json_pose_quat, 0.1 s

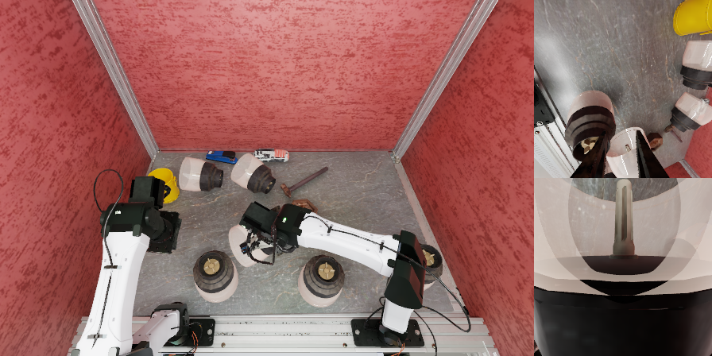R 255 15 168, 52 -5 -85, 77 45 45, 76. L 201 311 226, 31 1 -95, 95 -8 31, 32. Camera -116 59 882, 62 -1 -78, 0 -100 1
{"right": {"position": [0.255, 0.015, 0.168], "rotation": [0.245, 0.509, 0.816, 0.123], "gripper": 0.076}, "left": {"position": [0.201, 0.311, 0.226], "rotation": [0.102, 0.726, 0.670, 0.117], "gripper": 0.032}}

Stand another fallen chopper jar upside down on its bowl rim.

{"right": {"position": [0.237, -0.010, 0.185], "rotation": [0.359, 0.420, 0.831, 0.066], "gripper": 0.058}, "left": {"rotation": [0.102, 0.727, 0.669, 0.118], "gripper": 0.031}}
